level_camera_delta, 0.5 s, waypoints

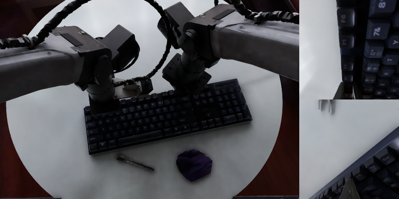R 83 513 246, -9 100 3, 79 9 -60, 2. L -104 519 203, -3 100 5, 21 5 -98, 15. Camera 555, 1 92 38, 100 -1 0

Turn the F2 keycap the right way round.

R509524485492500494501 L501473498500500500493
